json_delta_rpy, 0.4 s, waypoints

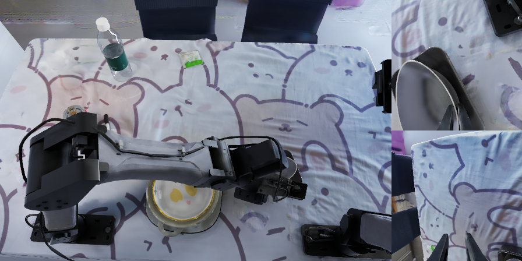R 287 -368 213, 45 -11 -89, -89 -6 -45, 23. L 116 -141 61, 11 -54 -83, -93 23 -27, 7. Camera -85 6 720, 46 4 -89, 5 -100 -2

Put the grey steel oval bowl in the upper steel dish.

{"right": {"position": {"x": 0.5, "y": 0.0, "z": 0.6}, "rotation": {"roll": 0.2, "pitch": 0.0, "yaw": -0.1}, "grip": 0.26}, "left": {"position": {"x": -1.0, "y": -8.7, "z": -0.5}, "rotation": {"roll": -3.1, "pitch": 1.1, "yaw": -1.9}, "grip": 0.23}}
